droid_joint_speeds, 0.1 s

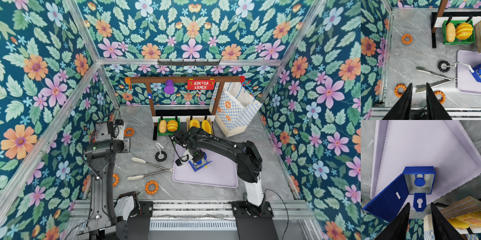R joints 55 117 101 -80 14 -63, 244 -28 113, 12 -22 -97, 87 49 0, 42. L joints 14 56 70 -67 10 10, 239 339 257, 57 0 -82, 1 -100 0, 26. Camera -127 72 901, 63 -1 -78, 0 -100 1

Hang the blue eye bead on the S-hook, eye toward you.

[-0.07, -0.01, -0.21, 0.42, -0.36, -0.07, 0.60, 0.00, 0.00, 0.00, 0.00, 0.00, 0.00, 0.72]
